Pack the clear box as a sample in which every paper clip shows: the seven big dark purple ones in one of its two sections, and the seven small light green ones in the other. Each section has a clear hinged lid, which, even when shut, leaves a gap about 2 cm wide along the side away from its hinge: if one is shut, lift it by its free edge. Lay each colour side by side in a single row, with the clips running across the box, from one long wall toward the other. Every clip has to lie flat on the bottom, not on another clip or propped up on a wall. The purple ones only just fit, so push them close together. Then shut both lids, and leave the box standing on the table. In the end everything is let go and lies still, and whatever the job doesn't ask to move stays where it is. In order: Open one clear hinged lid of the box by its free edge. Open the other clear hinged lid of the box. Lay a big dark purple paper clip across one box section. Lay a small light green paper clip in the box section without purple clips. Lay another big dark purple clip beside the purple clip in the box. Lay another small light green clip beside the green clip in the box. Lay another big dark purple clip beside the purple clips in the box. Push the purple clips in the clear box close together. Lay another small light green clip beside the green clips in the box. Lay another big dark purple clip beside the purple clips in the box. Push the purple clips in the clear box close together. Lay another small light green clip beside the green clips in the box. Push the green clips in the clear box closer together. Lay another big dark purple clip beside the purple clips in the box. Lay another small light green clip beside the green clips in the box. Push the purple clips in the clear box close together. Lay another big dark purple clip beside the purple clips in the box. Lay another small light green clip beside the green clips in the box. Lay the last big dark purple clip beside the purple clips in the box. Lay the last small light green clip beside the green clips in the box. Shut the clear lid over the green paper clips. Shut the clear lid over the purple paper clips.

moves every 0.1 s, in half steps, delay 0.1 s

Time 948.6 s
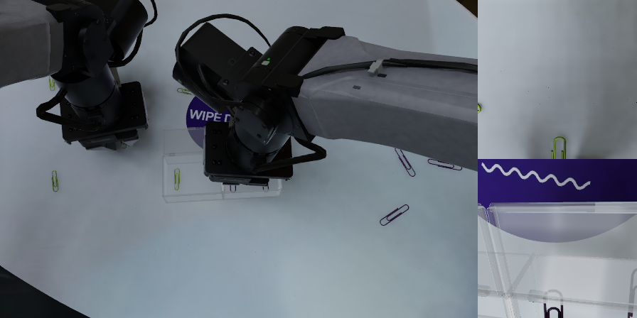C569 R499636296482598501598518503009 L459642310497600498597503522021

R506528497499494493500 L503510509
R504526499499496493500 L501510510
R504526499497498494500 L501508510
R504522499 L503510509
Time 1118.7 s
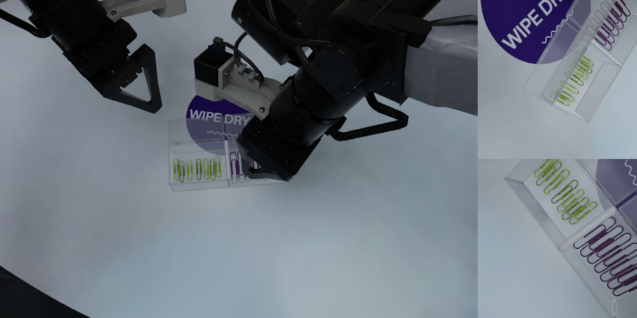C569 R506616294462592494551526582030 L473612314541588478554456428078

R490492510539442529500 L578536500501546458500
R494512508539442526500 L566538500507548463500
R496506510531458523500 L548528498506536472500
R491504514531462523500 L535532499509532475500
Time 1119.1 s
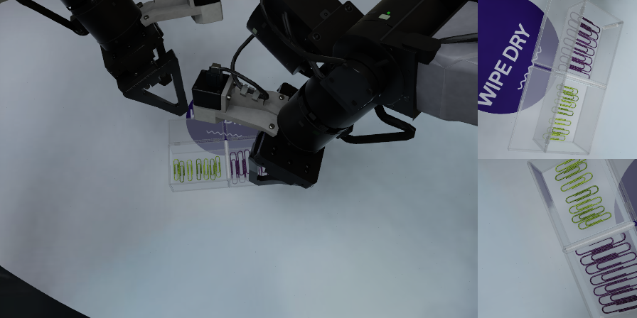C569 R507620293459591492527520594030 L482616315548583470530453417078

R485500519529466525500 L524538496509528478500
R487506515528468523500 L520544498508528479500
R488504514525472523500 L520550495505524482500
R487500515524474522500 L519546493500518486500
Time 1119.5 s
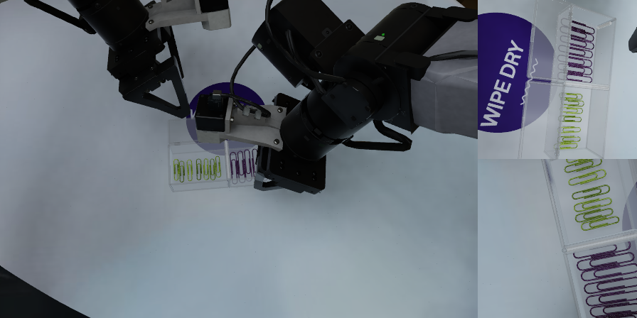C569 R508625293457590493512513598030 L483617316549582471516458411078

R485498517522474520500 L519542493496510487500
R485496517522476520500 L519538493493506490500
R487500515521476519500 L517538492490504490500
R490506512518476519500 L517536492490504490500
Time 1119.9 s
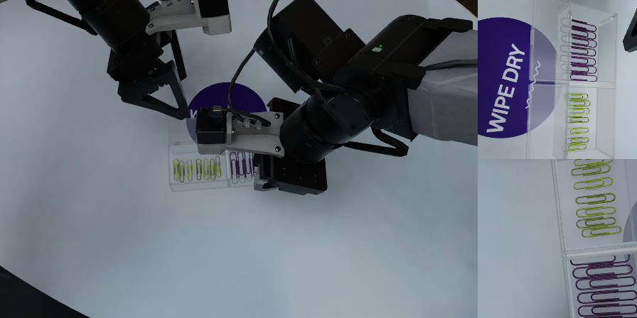C569 R508627293456589494501507600030 L483618317550582471511461409078

R490502512517480517500 L517536489489504491500
R490500512512486516500 L514532492490502493500
R490496510510490516500 L511518495494502494500
R490496510508494514500 L507504499
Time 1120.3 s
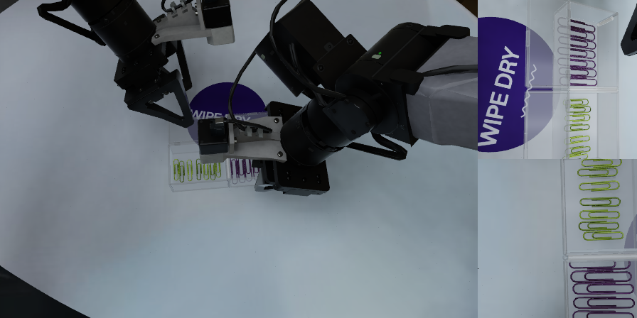C569 R508628294455589495494503600030 L485622315551579467509457410078

R491496508505496514500 L503496500
R491496508505496514500
R491492508505496511500
R490488510507498510500
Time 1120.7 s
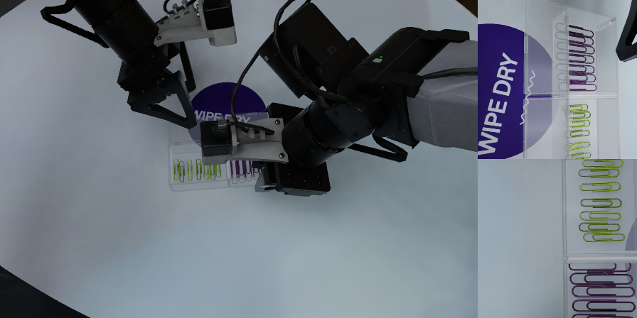C569 R508629294453588494492502600030 L486623315553578467507457410078

R491486505504498507500
R496490504
R499490501
R500492500
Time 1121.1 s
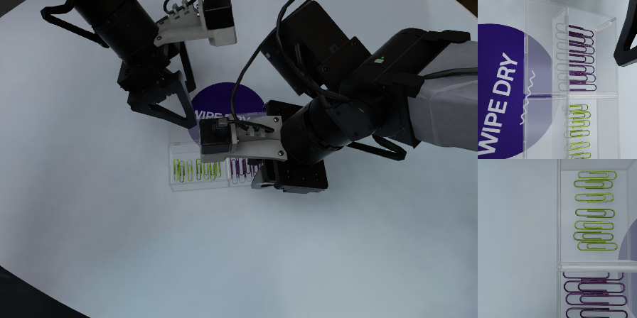C569 R506628295450586495491500600030 L486623315553578467507457410078

R500492500
R500494500
hold
hold
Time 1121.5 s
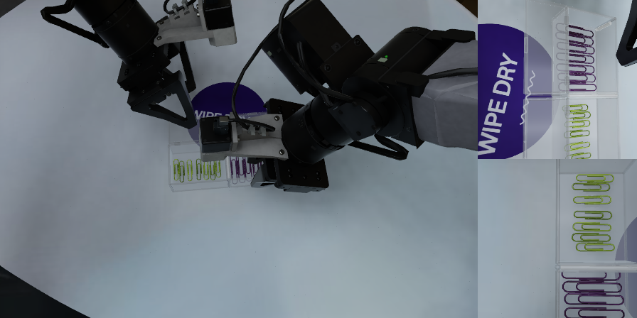C569 R506627295449586496491500600030 L486623315553578467507457410078

hold
R499506501 L502502496
R497512503 L502506493
R497524503 L502522493
R497532503 L504530499
R499536501 L506528506
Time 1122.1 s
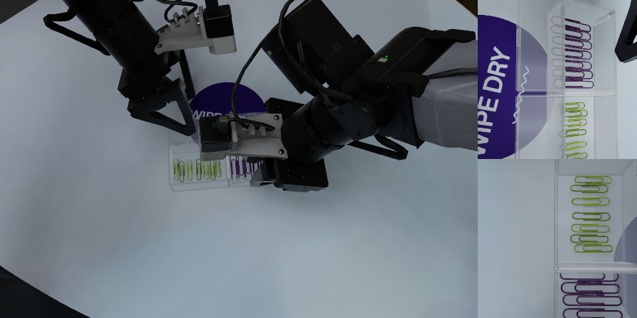C569 R506628295449586496491499600030 L485625313552578464507454411078

R500540500 L505526511507500499500
R500540500 L505524511506500500500
R500542500 L504524510
R501542499 L503526509
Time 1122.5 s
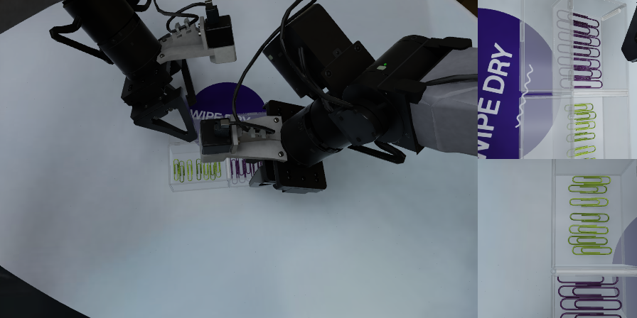C569 R506629296448585497491498600030 L485628313552578465507456411078

R501542499 L503528506
R501540499496500496500 L503532503
R501540499496500496500 L503532503
R503538497496500496485 L503526503
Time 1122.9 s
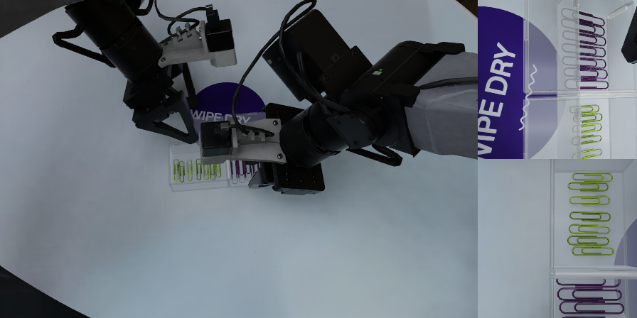C569 R506631296447585498491497600030 L486630313552578466507456410078

R503534497496500496485 L503520506
R503532497494500494483 L503516506
R503530497494500494491 L501516504
R503530497494500494500 L501516504
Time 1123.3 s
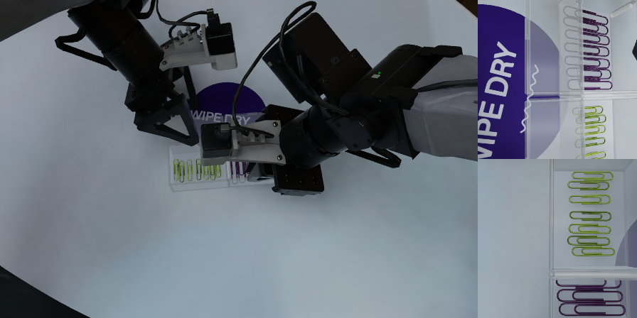C569 R505632296447585498491497600006 L486631313553578466506457410078

R503526497496502496500 L500514503
R506526497496502493500 L499510501
R510526496496502490500 L499504501
R514526495496502490500
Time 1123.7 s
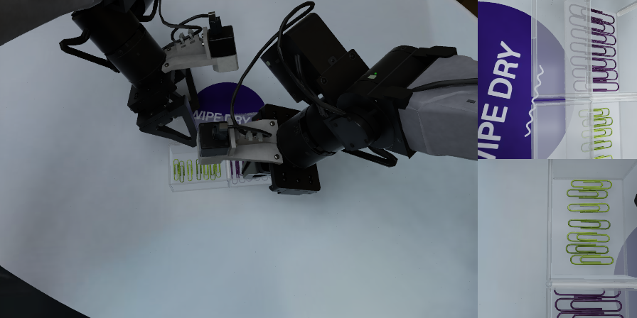C569 R504632296445584497490497599003 L486633314552578466507457410078

R514526495497502489500
R514526495497502489500
R516524496497502489500
R516524493497502489500
R517524495497502489500
